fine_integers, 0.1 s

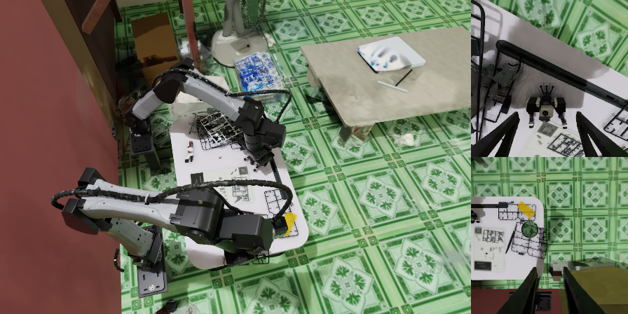R 280 -344 494, 40 0 -92, 0 -100 1, 39. L 405 13 304, 16 7 -98, 43 -90 1, 82. Camera 199 -537 1223, 12 52 -85, 98 -22 0
28028,-34367,49392,30706,71,6421,3907,40527,1331,30357,-30235,-6900,-2668,8201

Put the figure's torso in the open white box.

28004,-34393,49381,30694,66,6407,3950,40731,1308,28931,-30291,-6729,-2696,8266
